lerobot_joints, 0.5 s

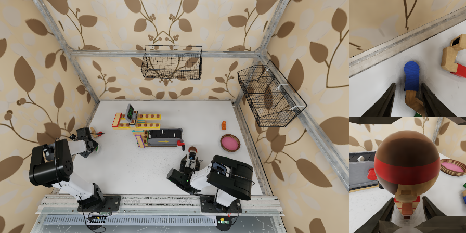R joints 67 92 19 7 70 64, 229 -171 57, 92 -24 -32, -25 -97 0, 58. L joints 20 95 38 -3 -20 -36, 300 481 24, 32 49 -81, 87 -48 5, 53. Camera -112 -76 867, 63 1 -78, 1 -100 0
{"right_j1.pos": 67.2, "right_j2.pos": 92.1, "right_j3.pos": 19.1, "right_j4.pos": 7.3, "right_j5.pos": 69.8, "right_j6.pos": 64.0, "right_grip.pos": 62, "left_j1.pos": 20.4, "left_j2.pos": 95.1, "left_j3.pos": 38.0, "left_j4.pos": -2.9, "left_j5.pos": -19.7, "left_j6.pos": -35.8, "left_grip.pos": 56}

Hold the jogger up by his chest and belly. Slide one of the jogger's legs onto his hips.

{"right_j1.pos": 66.9, "right_j2.pos": 93.4, "right_j3.pos": 18.6, "right_j4.pos": 10.9, "right_j5.pos": 68.6, "right_j6.pos": 62.0, "right_grip.pos": 6, "left_j1.pos": 20.5, "left_j2.pos": 95.3, "left_j3.pos": 37.9, "left_j4.pos": -1.4, "left_j5.pos": -18.3, "left_j6.pos": -35.0, "left_grip.pos": 2}
